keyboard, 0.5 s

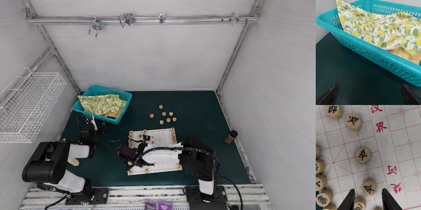R -71 825 309, 2 91 42, 99 5 -15, 40. L -391 793 496, -23 42 88, 97 -1 26, 93. Camera 872, 0 77 64, 100 0 0

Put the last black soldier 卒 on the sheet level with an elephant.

R> d40 r40 w33 q7 l1 z54
